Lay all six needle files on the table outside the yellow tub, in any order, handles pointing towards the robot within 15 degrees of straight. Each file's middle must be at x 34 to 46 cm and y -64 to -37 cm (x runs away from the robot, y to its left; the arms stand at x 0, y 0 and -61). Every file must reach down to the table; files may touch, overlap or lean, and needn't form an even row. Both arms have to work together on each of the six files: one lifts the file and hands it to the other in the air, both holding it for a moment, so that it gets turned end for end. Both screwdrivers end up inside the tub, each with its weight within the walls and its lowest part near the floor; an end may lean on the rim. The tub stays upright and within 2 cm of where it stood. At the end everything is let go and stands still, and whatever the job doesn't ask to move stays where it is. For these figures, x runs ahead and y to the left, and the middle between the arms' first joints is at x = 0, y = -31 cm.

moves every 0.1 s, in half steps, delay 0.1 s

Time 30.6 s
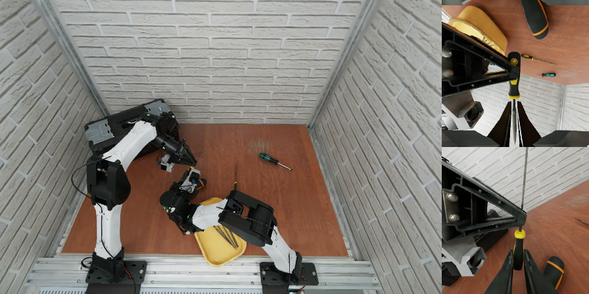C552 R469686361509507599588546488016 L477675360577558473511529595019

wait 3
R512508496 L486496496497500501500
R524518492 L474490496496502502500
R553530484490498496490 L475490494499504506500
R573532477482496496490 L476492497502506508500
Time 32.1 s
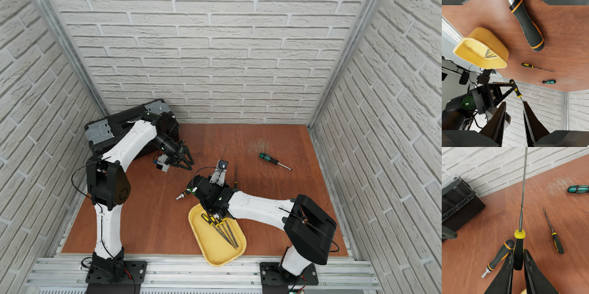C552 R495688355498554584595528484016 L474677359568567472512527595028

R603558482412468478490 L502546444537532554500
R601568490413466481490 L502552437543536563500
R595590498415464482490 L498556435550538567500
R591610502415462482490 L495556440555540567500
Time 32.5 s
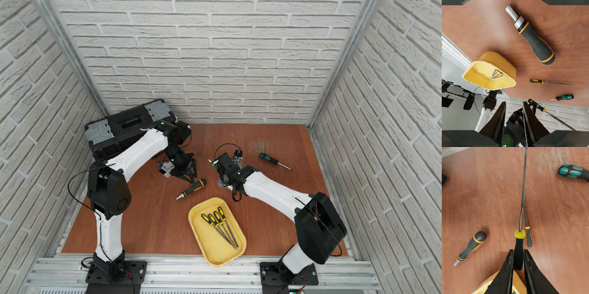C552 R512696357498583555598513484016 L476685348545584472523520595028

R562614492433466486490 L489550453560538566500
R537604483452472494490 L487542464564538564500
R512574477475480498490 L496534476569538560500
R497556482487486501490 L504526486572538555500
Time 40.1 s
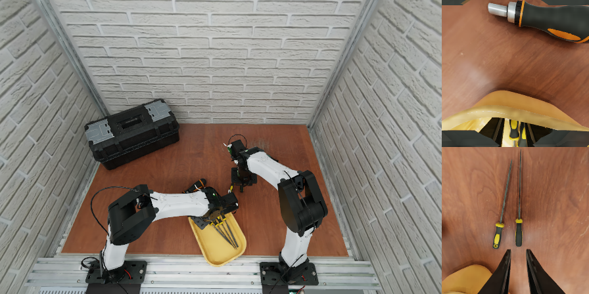C552 R525711359500599516600500498023 L484720326481594528568492573028

R500500500500500500517 L501500498500500500472
R500500500500500500509 L501500498500500500486
L501500498500500500486
L501500498500500500486
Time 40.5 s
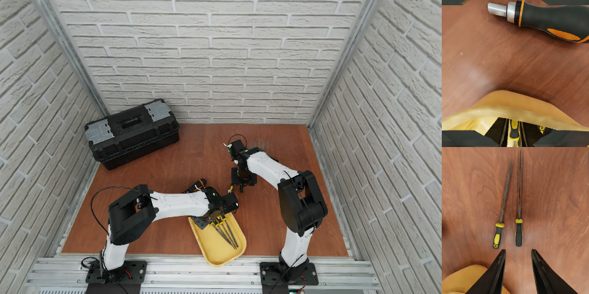C552 R525711359500599516600500498039 L484720326481594528568492573016

hold
L493484493497500505490
R498498499 L483470489495500508490
L480446483492500509490
L477428476491500511490
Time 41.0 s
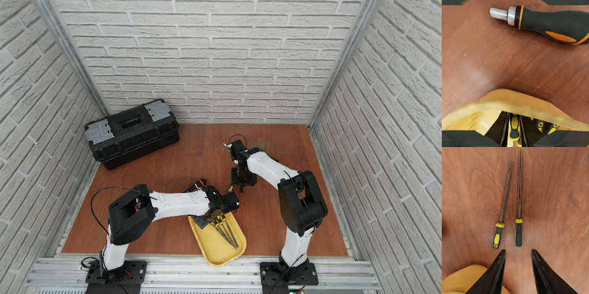C552 R525711359500599516600500498039 L483718326479594527568494573016

R498496499502500501500 L486396470482494498490
R499494497 L494370468475490487490
R498494496 L499378476458478465490
R498492496504500500500 L495398485446468450490
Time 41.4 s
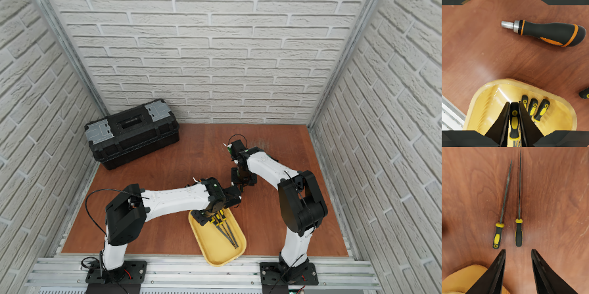C552 R525711359500599516600500498039 L485705324481596519566498575016

R496488495 L485428502438460445490
R494486494506502501500 L489440510436460441490
R490480489508502503500 L506438520439464436490
R489474488510502504500 L518426528442466431490
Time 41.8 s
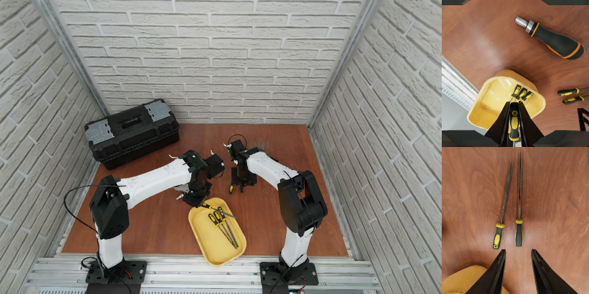C552 R525711359501599517600500498039 L481695329505599490544506589016

R486464484514502504500 L522416544447468427490
R485456483516504505500 L519420552448468425490
R476440478524506508500 L510430563450466426490
R472430473528508508500 L503432570453466428490
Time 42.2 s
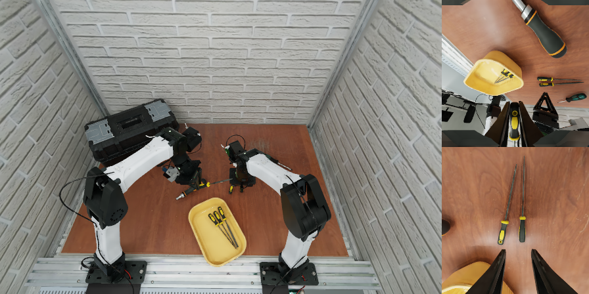C552 R522707357500598522600501498039 L481684342541587475526515595016

R458402462541510509500 L501434569461470433490
R448378455549514512500 L501438567471472441490
R435356457563520516500 L501452548478480456490
R432346462571526519500 L497464538485486467490
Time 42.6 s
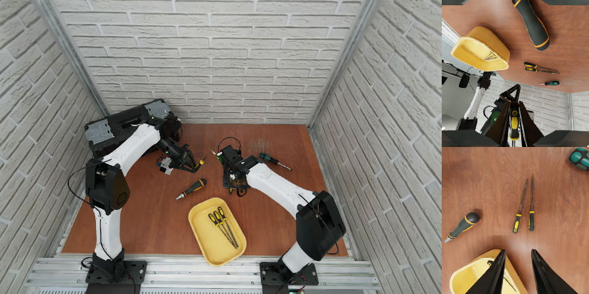C552 R513692351495591540600506498039 L477678357568568473512526596016

R430356484575530519500 L504474519490492478490
R426360508582534520500 L508480503493498484490
R423368544588536525500 L510484495496500488490
R420378563592536527500 L509484494496500488490
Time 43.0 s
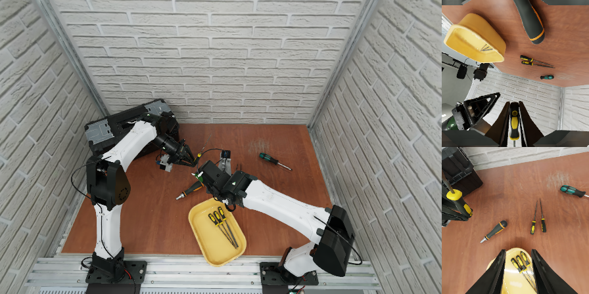C552 R501675345493575565599512497039 L476676361574562474510528595016

R421398585587534526500 L508486495497500489490
R420404594585532527500 L508486495496500491490
R445422595565524524500 L505490496498500492490
R467438590546516521500 L504492498
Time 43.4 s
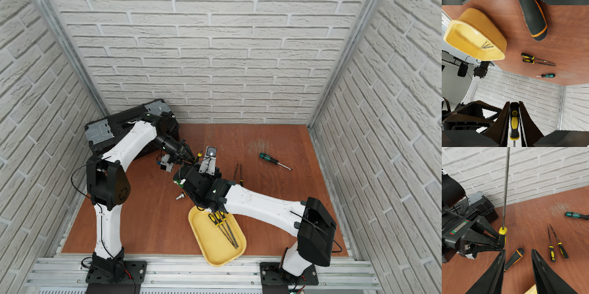C552 R486664357498541591597523492039 L477675360576559474510529595016

R489448574529510518500 L501496498
R500458561519506514500
R497464536512502510500
R491470518509500508500
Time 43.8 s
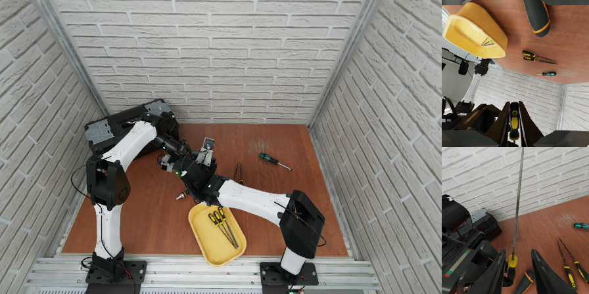C552 R485661368502529596595529489039 L478674360577557473511530595016

R487474506507498507500
R488478504506498506500
R491482504506498506500
R491482504506498506500
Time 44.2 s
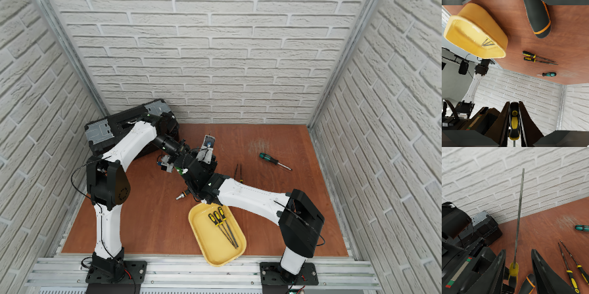C552 R485659369502527596595530490039 L478675360577557473511530595015

R492484502504498505500
R494488501
R496494500
hold
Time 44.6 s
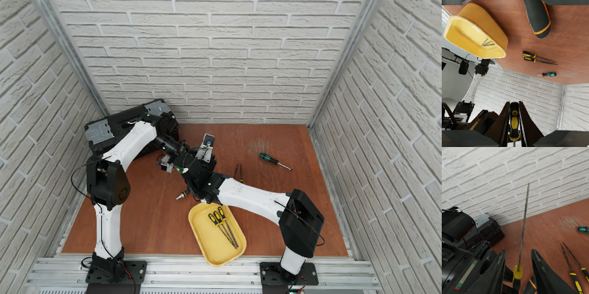C552 R484657370501525597594532491039 L478675360577557473511530595015

hold
hold
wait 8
R500502500500500500461
R500502500500500500461
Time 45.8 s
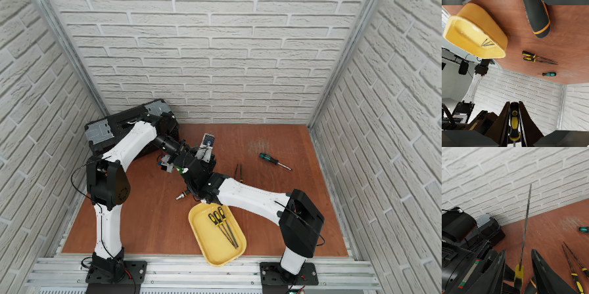C552 R483657370500525597594532491029 L478675360577557473511530595015

R500502500500500500482
R497502501500498500495
R497502501500498500495
R497502501500498500495
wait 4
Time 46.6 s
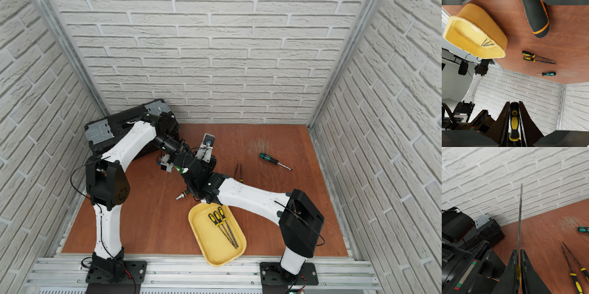C552 R484657370501525597594532491006 L477674360577557474511529595015

L501500498499500502514
L500500500499500502508
L500500500499500502506
R506502499
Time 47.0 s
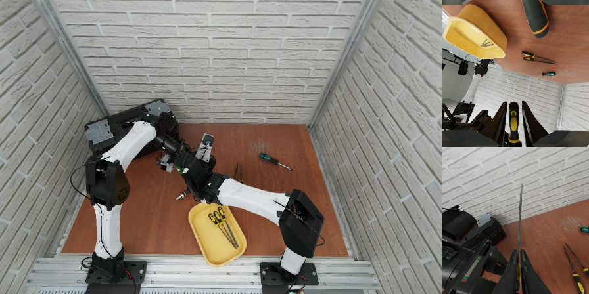C552 R483657370499525597594532492006 L477675360577558474511529595025

R507502500
R507502500
R507498500
R518508495 L489494498
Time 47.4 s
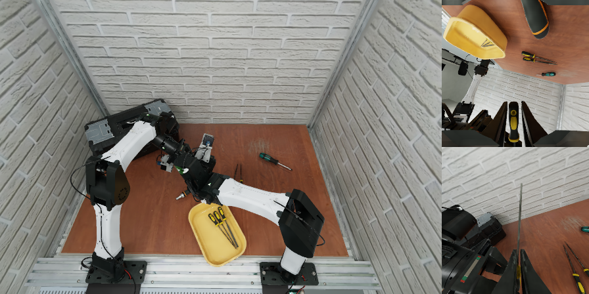C552 R483657370499525597594532493006 L477675360577558474511529595023

R529516492 L478488498496502502500
R552528488492502497495 L479490496500504504500
R571520488487500501495 L482494498503506507500
R581506494469496504495 L492514495501508510500
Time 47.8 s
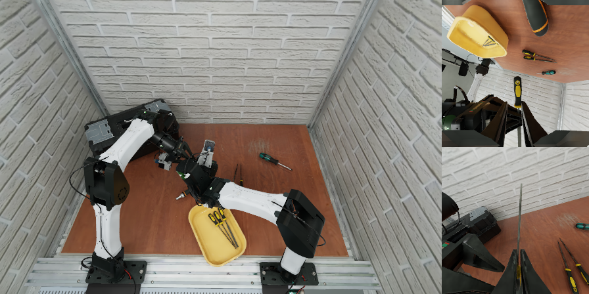C552 R485665368500528596596527492006 L476671360577558474511528595023

R587506505450492501495 L500522493501508510500
R583516507433486498495 L506532490503510514500
R574528502423482494495 L510538488504512517500
R574542492417478493495 L519548474508518524500
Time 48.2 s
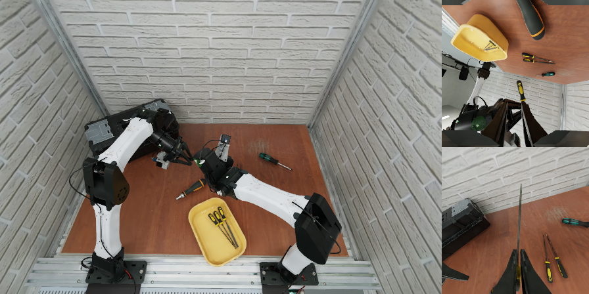C552 R500668371500549587596523487006 L474671359573563474512526596023

R572554484413476493495 L524556465513522532500
R572578486410474489495 L537570448522532544500
R571600488409472488495 L546574434531540552500
R573622489407470487495 L553570422542546557500
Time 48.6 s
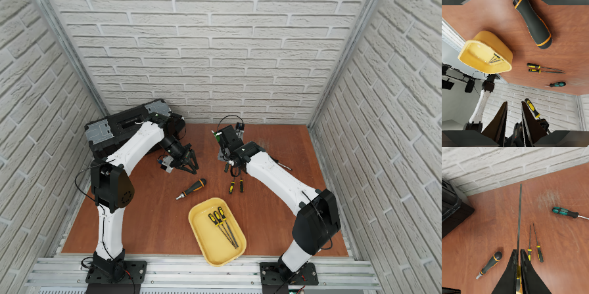C552 R512672375498574568597517485006 L479678354561573469519524595023

R574626492408470489495 L553566420548548559500
R572630498413472493495 L544562426554548557500
R571632500418474496495 L539560435558546555500
R553622491436476497495 L535558440562546551500
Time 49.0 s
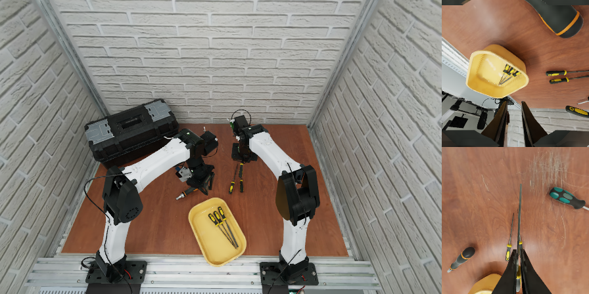C552 R525693379500595530599503489006 L490687337529591471543515589023

R537608483451480500495 L537552441565546548500
R515576476470486503495 L544550440567546537500
R499552483482490505495 L550550439566546530500
R496538488491494506495 L538574455551536520500
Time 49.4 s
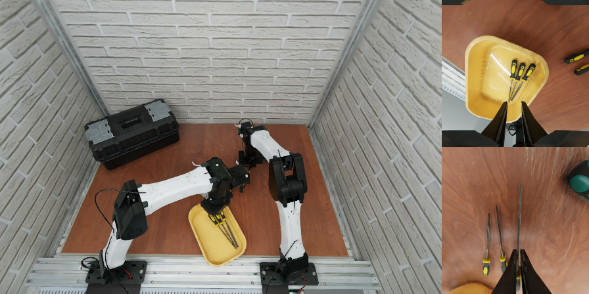C552 R534715380502600503600498496006 L500696318499600497569503573023

R499540487492498505495 L530592471535524512500
R500542486491498504495 L513594494519510507500
R500538486492500502495 L503588511510502506500
R500530488492500502495 L497574512507500507500
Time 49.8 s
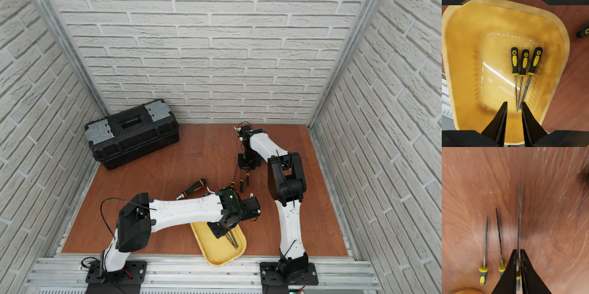C552 R534720380501600503600499498006 L503705310493599511579498561023

R501522487492500502495 L490564508505500510500
R501516487492500502495 L490550508504500509500
R501512484491500504495 L490540508505500508500
R502510482489500503495 L493534507505500508500
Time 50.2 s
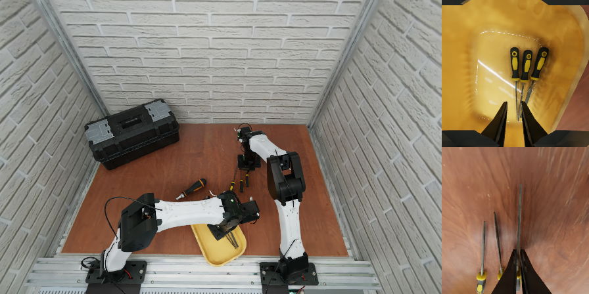C552 R533722381501600503600499498006 L503710310492599512579499561023

R502508482489500503495 L491532506505500508500
R503508480489500503495 L492528509505500508500
R503508480489500503495 L490528508505498508500
R502506482490500501495 L491526506503500507500
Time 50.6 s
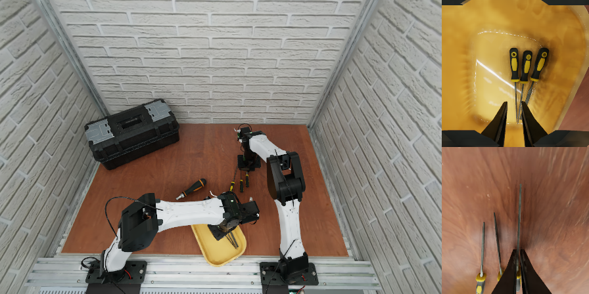C552 R533723380500600503600500499006 L503712310492599513579499561023

R501504484493500500495 L493518503
R502502489 L498508503
R503500492
R501500491
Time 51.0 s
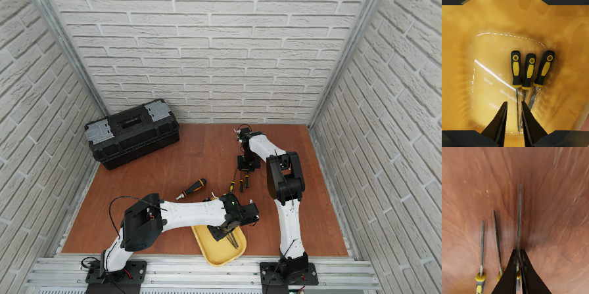C552 R533724380500600501600500499006 L502715311489598514579500561023

R501500491
R501500491
R503502492
R501500491496500500519
R501498491496500500519
R501498494497500501515
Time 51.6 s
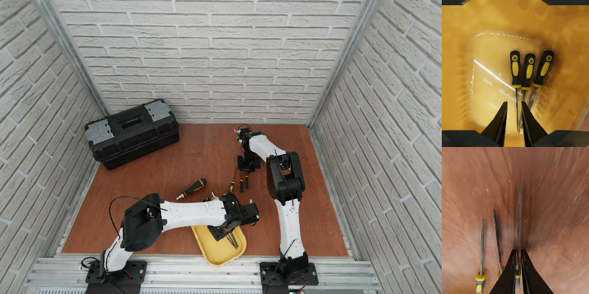C552 R533723379500600500600500499016 L502715311489598514579500561023

hold
R501498510
R500498512
R500484512506500499500
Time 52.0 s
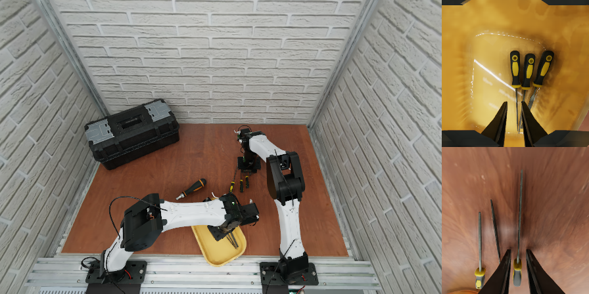C552 R533723377500600497600500499023 L502715311489598514579500561023

R500468512506500499500
R487444509506506499500
R474420507507512500500
R444424498509526501500
R418436484509538501500
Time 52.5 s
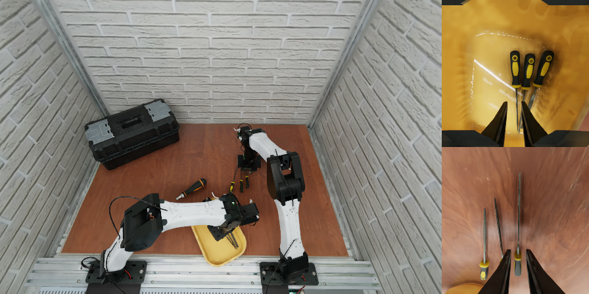C552 R532719377500600496600500496023 L502715311489598514579500561023

R412464475507540500500
R420478481509540501500
R452492498512534503500
R475504510512526503500
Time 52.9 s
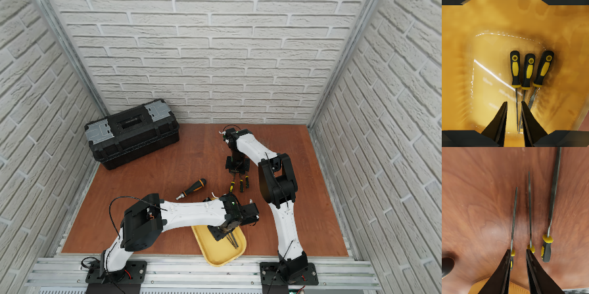C552 R519718371501600494599498483023 L502715311489598514579500561023

R489514514511518502500
R493514519512512503500
R493516519511508502500
R497518517511506502500
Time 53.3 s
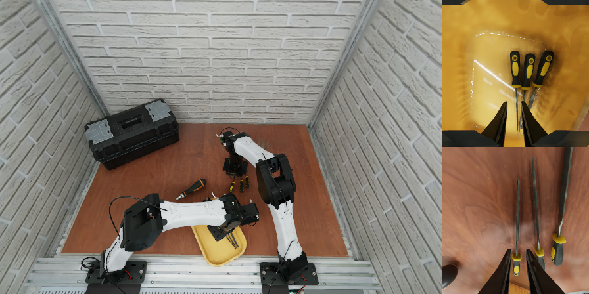C552 R518721370501600495597498476023 L502715311489598514579500561023

R494514517509506501500
R498514515509504501500
R497506517509504501500
R498504515507504500500
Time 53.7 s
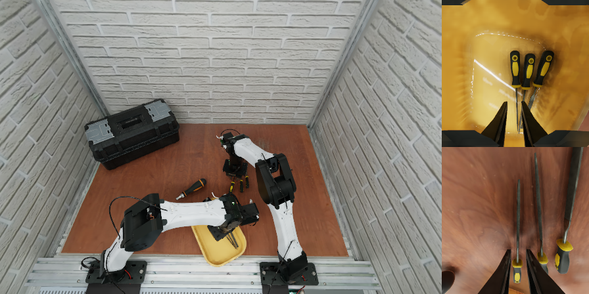C552 R518723371500600496597499475023 L502715311489598514579500561023

R496500514507504500500
R497500512507504500500
R499500513507504500500
R499500513507504500500
R499500513507504500500
R499500513507504500500
R499500513507504500476
R499500513507504500476
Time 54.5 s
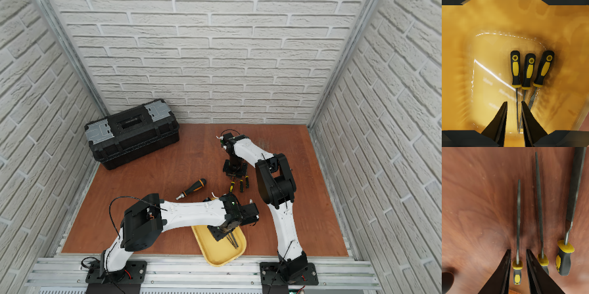C552 R518723371500600497597499475016 L502715311489598514579500561023

R499500513506504499492
R500500512506504499500
R500500512504504500500
R500500512
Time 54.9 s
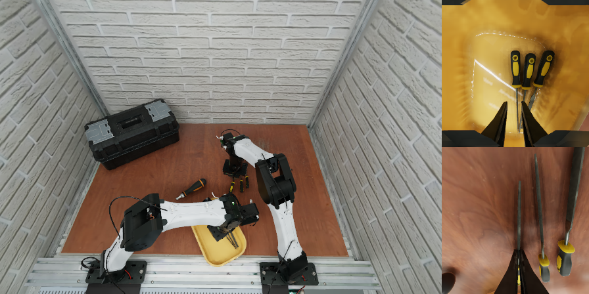C552 R518724371500600497597499474003 L502715311489598514579500561023

R500498512
R498496511
R498494511504492500498
R496492510504484500498
R497492508504472500498
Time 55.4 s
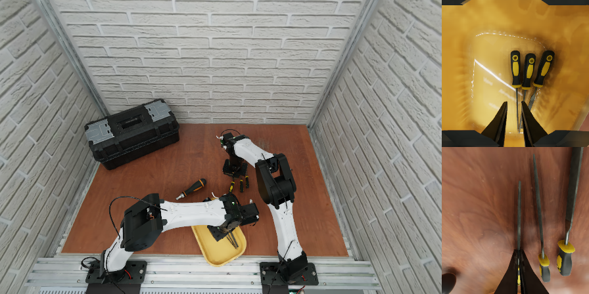C552 R518724371500600497596499474003 L502715311489598514579500561023

R497492508504462500498
R499492506504460500498
R499494506504460500498
R501496506503470499498
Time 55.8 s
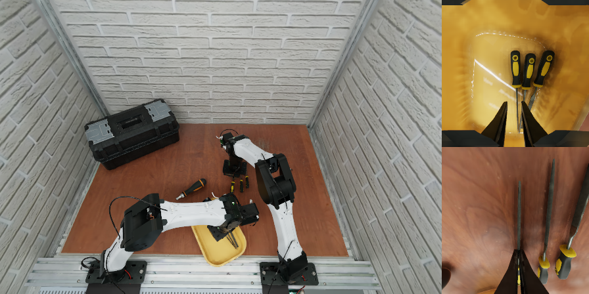C552 R517723371499600497599501487003 L502715311489598514579500561023

R502498504504478498498
R502498504504486498498
R505498503502488497498
R507498504502490497498
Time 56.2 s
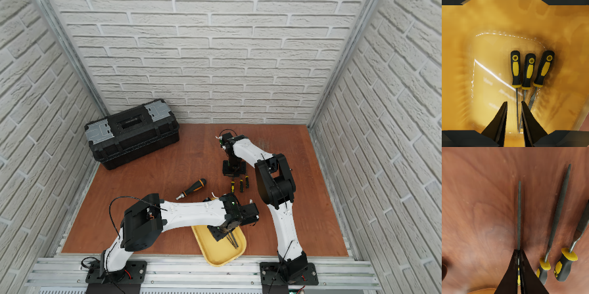C552 R516723371499600498600501494003 L502715311489598514579500561023

R507498504502492497498
R505498503502492497498
R505498503502494497498
R505498503502494497498
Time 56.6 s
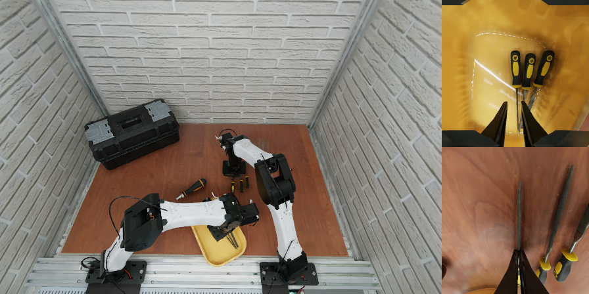C552 R516723371499600498600501496003 L502715311489598514579500561023

R505498503
R508498503502496497521 L504504500501494498490
R508496503502498497521 L509508501501488498490
R504496500501498498515 L508512503501490498494
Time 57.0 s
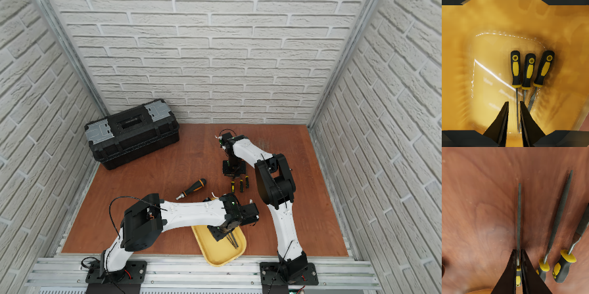C552 R516723372500600500600500498014 L502715311489598514579500561016

R499496490 L507516504501494498500
R499496487493502503500 L507520504
R497496489493502503500 L507524504
R497478489495502504500 L507528504
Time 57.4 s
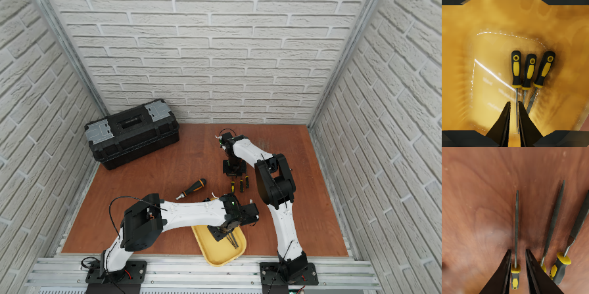C552 R517724373501600501600499499022 L502715311489598514578499563014

R496460491 L507530504
R495430492 L506530506
R493400500 L507530507
R490410505503502507500 L505528508
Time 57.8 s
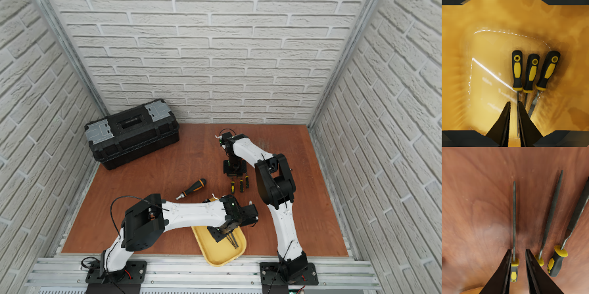C552 R517721372502600498600498499022 L502717311489598514578500563014

R493434500503502507500 L503530507
R498460492 L501526506
R497470493 L506520506
R494472499 L506516506
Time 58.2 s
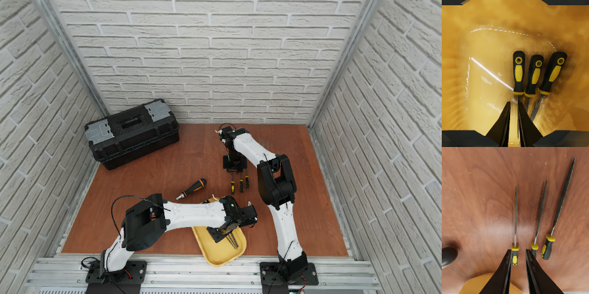C552 R517714372502600498600498499022 L501719311489598514578500563014

R493472500 L506516506
R493474503504502505500 L506516506
R495478504 L506516506
R496486507 L506516506
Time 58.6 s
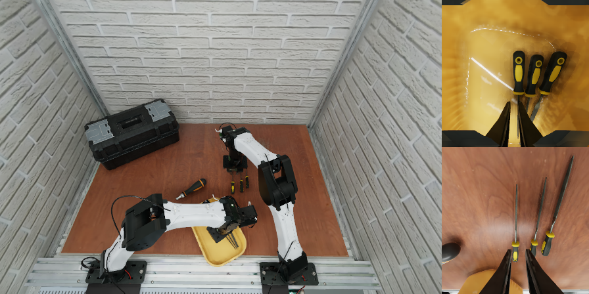C552 R517713371501600498600499499022 L501719311489598514578500563013

R497494505 L506516506
L504516505
L504514505
R500504500 L501506503
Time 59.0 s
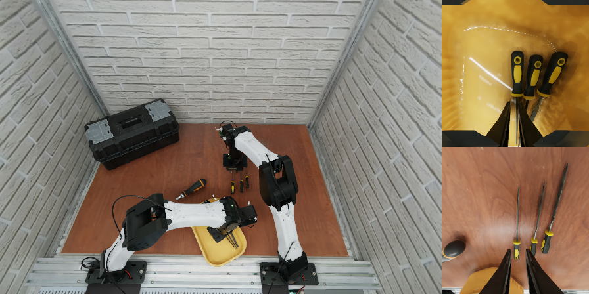C552 R516710372499600500600501499022 L502721311490598514577499563013

hold
hold
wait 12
R502502501500500500518 L502502501499498502487
R502504501498500499518 L502502501499498502487
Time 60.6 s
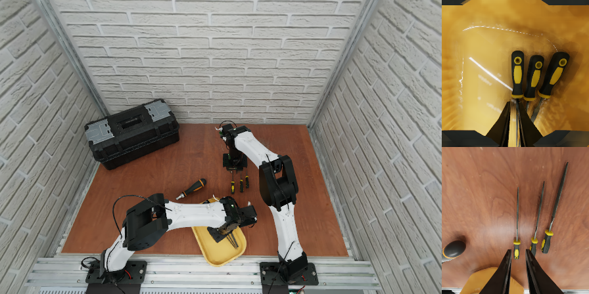C552 R516710372499600500600501498022 L502721311490598514577499563013

R500504500498500499510 L505502503
R500502500 L505502503
R502506497 L505502503
R502508497 L505502503
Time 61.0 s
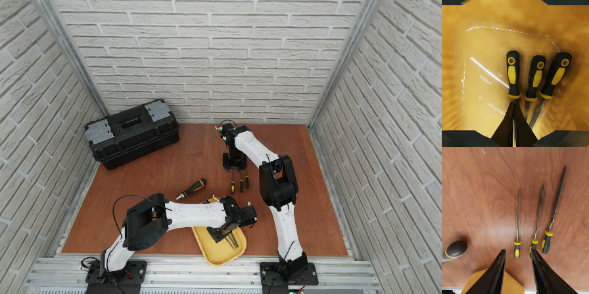C552 R516710373499600500600501498039 L501721311489598514577500563003

R503506495 L497486501500498504498
R504506493 L488470497497498508498
R504504493 L484442492496498510498
R506504494501500498500 L480416487495498508498
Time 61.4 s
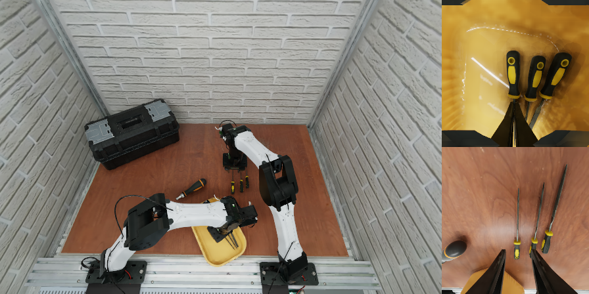C552 R516710372499600500600501498039 L501720311487598513577502564003

R507502493 L483382482488494500498
R508502491 L483356478480490490498
R509494489 L460354489464476471498
R511490490504500500500 L436358500452464456498
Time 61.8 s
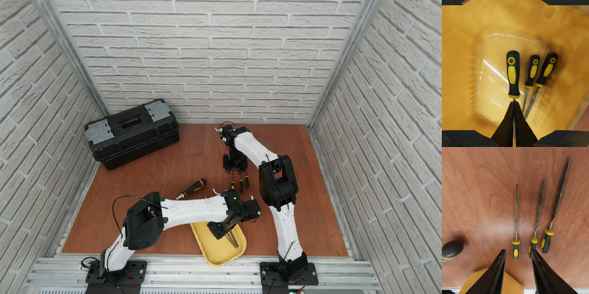C552 R517711371500600498600500498039 L501710310488599507575505566003

R512484489509500501500 L418378522442454449498
R514474490511500502500 L423400532439452450498
R517460487517500503500 L454416544439454447498
R522454488520500503500 L475420551441458444498
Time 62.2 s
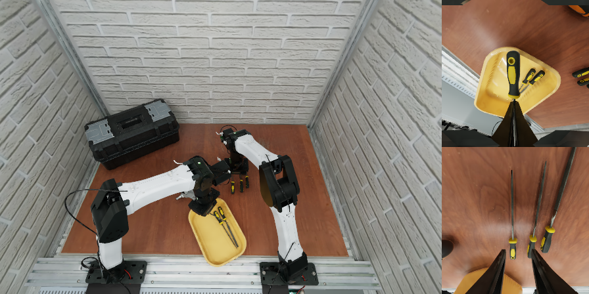C552 R518714368501600495600499498039 L490695319510599486556506582003

R537450471522500502500 L487414565445458437498
R547448459527498503500 L495404584450456433498
R533432436542504505500 L492410596454456434498
R513414423559506508500 L487416600458458436498
